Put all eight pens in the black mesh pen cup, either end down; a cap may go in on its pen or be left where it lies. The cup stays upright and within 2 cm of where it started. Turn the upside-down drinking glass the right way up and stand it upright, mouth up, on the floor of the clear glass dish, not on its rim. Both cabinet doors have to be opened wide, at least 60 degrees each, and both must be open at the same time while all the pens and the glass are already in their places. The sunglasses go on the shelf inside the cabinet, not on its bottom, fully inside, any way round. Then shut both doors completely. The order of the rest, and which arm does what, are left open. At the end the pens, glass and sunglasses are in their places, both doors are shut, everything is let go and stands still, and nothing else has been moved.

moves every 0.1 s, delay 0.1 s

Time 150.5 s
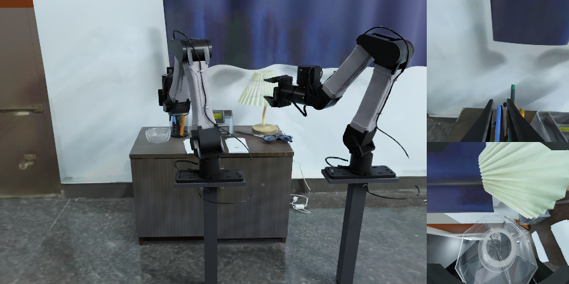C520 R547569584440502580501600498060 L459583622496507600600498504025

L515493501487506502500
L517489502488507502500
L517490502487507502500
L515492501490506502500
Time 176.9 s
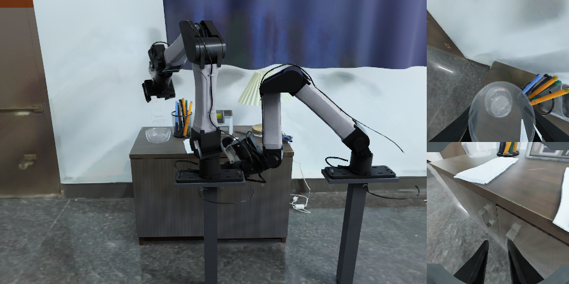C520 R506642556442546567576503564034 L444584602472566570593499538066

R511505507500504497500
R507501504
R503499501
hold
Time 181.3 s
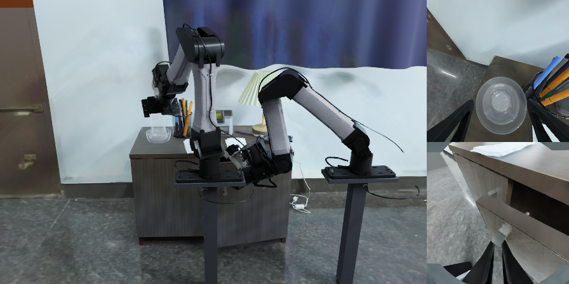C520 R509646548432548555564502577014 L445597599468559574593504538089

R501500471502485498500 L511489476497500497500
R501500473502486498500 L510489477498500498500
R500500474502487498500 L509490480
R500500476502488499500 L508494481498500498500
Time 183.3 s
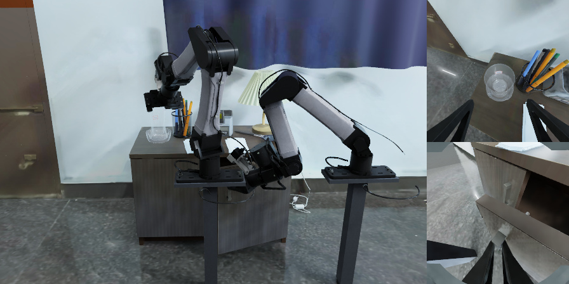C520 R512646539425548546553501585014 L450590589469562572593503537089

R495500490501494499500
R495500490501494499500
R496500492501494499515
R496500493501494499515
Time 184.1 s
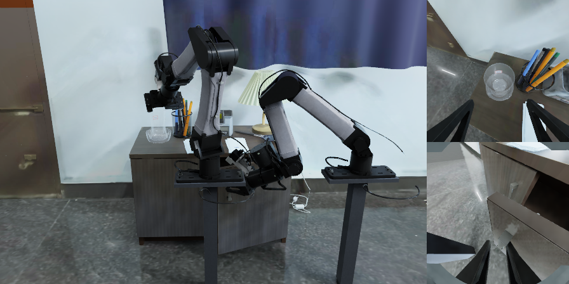C520 R512647537424550542547496588028 L450590588469562572593503537089

R506454501497502503500
R505445506497503504500
R506452508497504504500
R507460511496504499500
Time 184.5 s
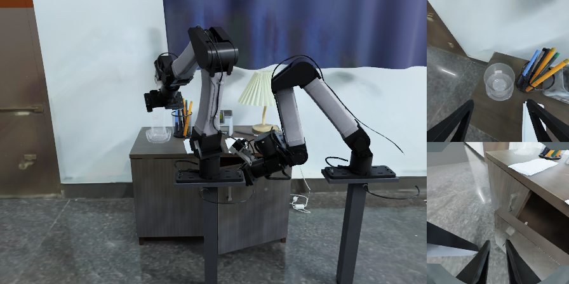C520 R513634535421547540544497590028 L450590588469562572593503537089

R507466513494505494500
R508476513494505493500
R503488521491506487490
R498504526488505480490
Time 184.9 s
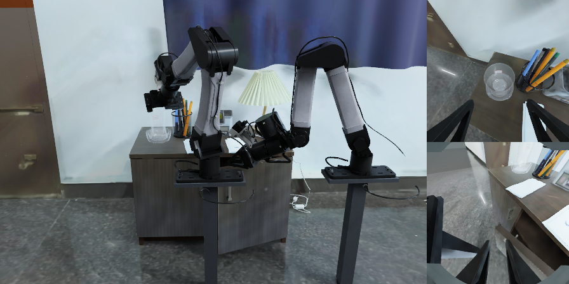C520 R513621536421548539543498590026 L450590588469562572593503537089

R493507533486505475488
R494505533485505473493
R498507529483504471492
R503510527482503469500
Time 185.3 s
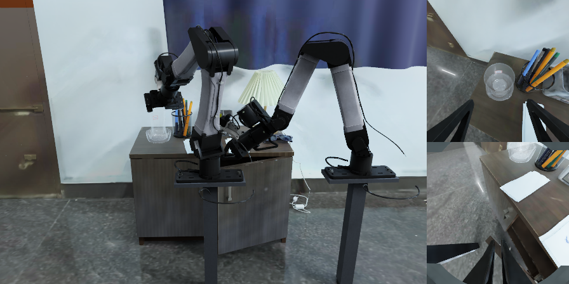C520 R505620546432564535544498590011 L450590588469562572593503537089

R508517525482504468492
R512525523481504465500
R520526515483504470500
R524520509486505476500
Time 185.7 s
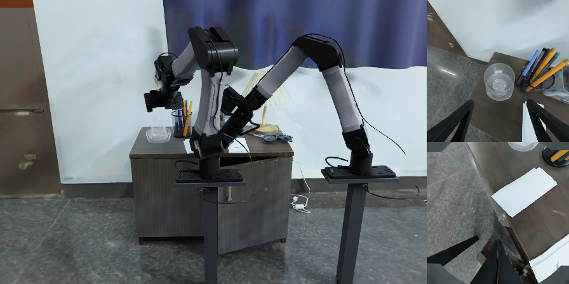C520 R498620555448581526543499590000 L450590588469562572593503537089

R528516503490505482500
R523513503493506488500
R518519504495506492500
R514525506496506494500
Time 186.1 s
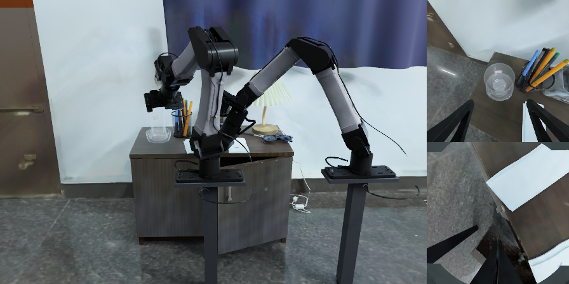C520 R501624555459589520542499591000 L450590588469562572593503537089

R513532507496507495500
R512534508497507497500
R517525505497504495500 L502502499500501501493
R522514503496502493500 L504504497500502501493
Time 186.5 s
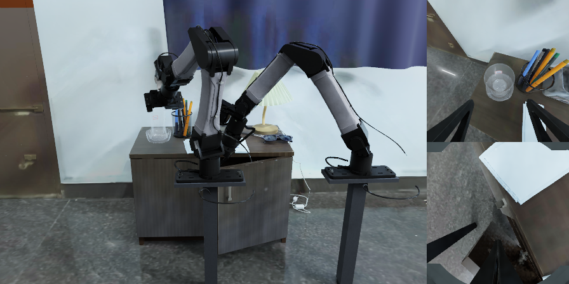C520 R503634554464591517541499591000 L450590589469562572593503537088

R530505500494499489500 L512515491500507500484
R539503496493497484500 L520525485500512500487
R543502495492497482500 L522526486500514500493
R546499493492498482500 L522528489500518500486
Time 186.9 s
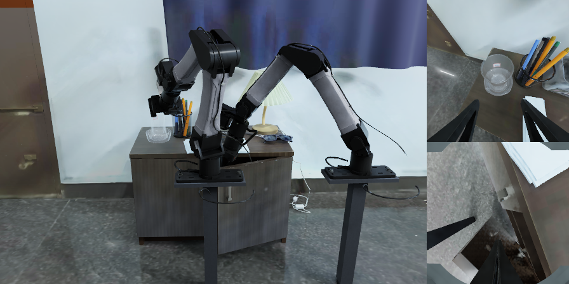C520 R507637552468594513535499594000 L452596584472563573594502534071

R548496492492499482500 L522527493500521500487
R547493492493500483500 L521528493500521500493
R549491492493502485500 L526529488500522499487
R551489493494504486500 L530531483500521497487
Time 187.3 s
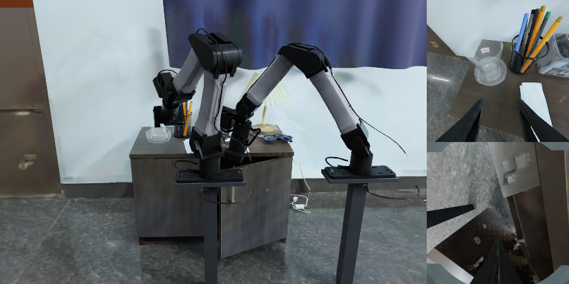C520 R515639550479598507527499596000 L457604580483563576598502519055

R553488493495505487500 L532531479500521496493
R552488493495506487500 L532525474500520496490
R551489492495506487500 L532518469500519495491
R551489492495507486500 L532514465500518495495
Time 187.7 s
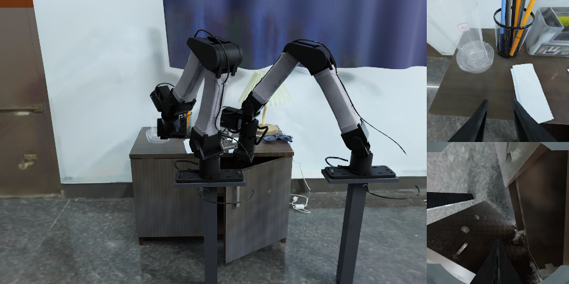C520 R524638547486599504525500597000 L463612572496564577600500505038

R544489494496507487500 L530509473499515495500
R546489488496507487500 L530517470494517491500
R549489483497507488500 L529524464490520488500
R547489483497507489500 L526524465489518488500
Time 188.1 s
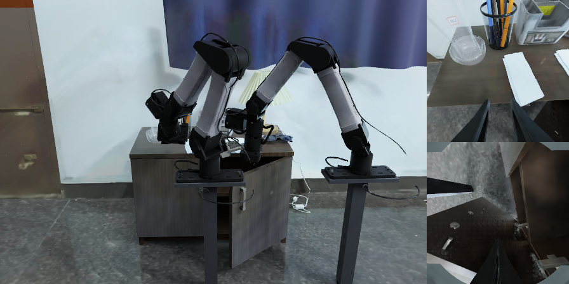C520 R531638544491600501525501597000 L466614563504564577600501495036

R550490479498508489500 L525526471488523487500
R550491474498508491500 L525527476488526487500
R552491472499508492500 L527534483491528488500
R552491474499508493500 L533538487495527490500
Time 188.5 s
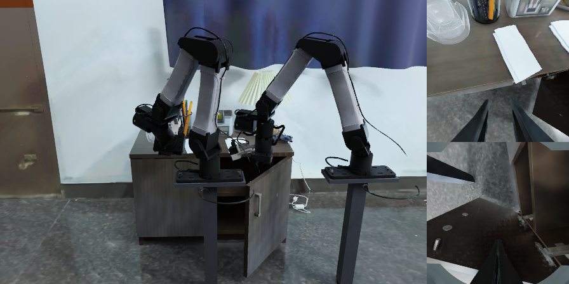C520 R541637538495600500525502597000 L467624555519573566598493479036

R543492483500508494500 L533531492498523492500
R536492489501509495500 L533525501504518496500
R529492493501508496500 L530519508509514499500
R526492495501508497500 L533518509510511498500
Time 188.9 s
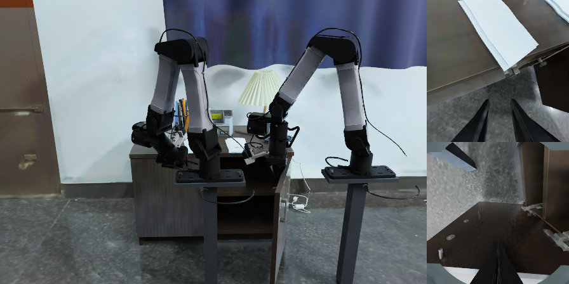C520 R552637531498600498524502597000 L472634553533575558592490461036

R525492496501508496500 L532516507509508496500
R524493497501508496500 L526512507508506497500
R521493498501508496500 L520507506506504496500
R519493499501508496500 L520505504505503494500
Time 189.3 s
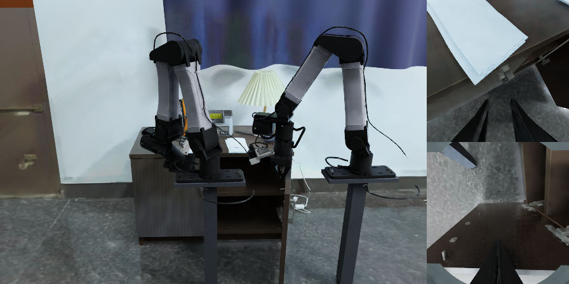C520 R555637529497600498524502597000 L478640555534571561588498453036

R517493500501508496500 L521504503504502493500
R516493500501508496500 L525506500503502492500
R516494500501508496500 L526506499503502491500
R516494500501508495500 L524506500503502491500
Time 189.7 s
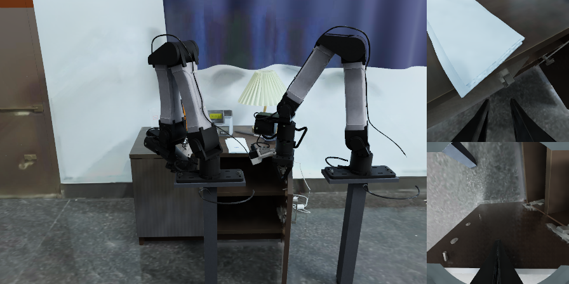C520 R556637529497600499524502597000 L480641556533569564587503451036

R517494500501508495500 L523505500503502492500
R517494500501508495500 L522503500502502492500
R517494500501508495500 L520502498500502491500
R516494500501508495500 L518501497499502491500
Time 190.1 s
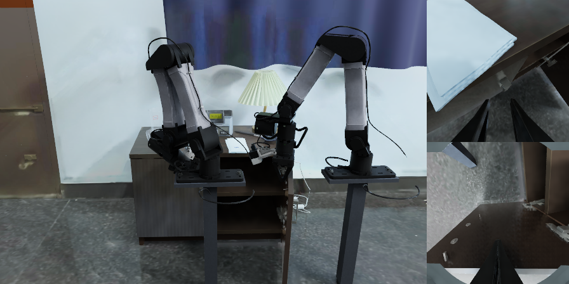C520 R556637529497600499524502597000 L482642558533567567587507451036

R516494500501508495500 L518502495498502490500
R516494500501508495500 L519503493497502489500
R515494500500507495500 L520503493497502489500
R514497500500506495500 L520503493497502489500
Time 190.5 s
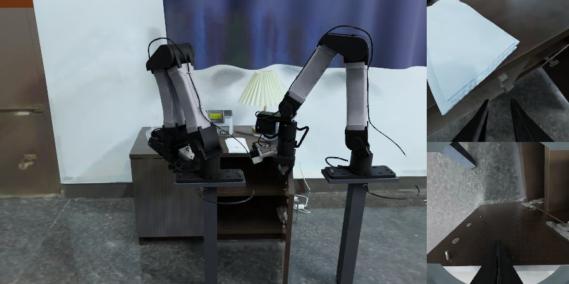C520 R557636529496600499527502596000 L482642558532566568587508451036

R513499500500504495500 L517503493497501490500
R511500499500502495500 L512501494498501493500
R509501499500501496500 L508501495498500495500
R506501500 L506501496498500497500
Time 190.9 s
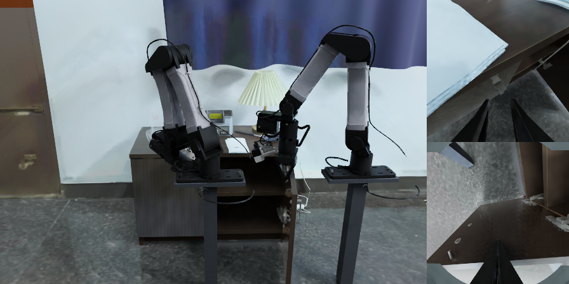C520 R559635528499600499531501595000 L485642558537564567586502450036

R503500500 L504501497
L502501498
hold
R498500501
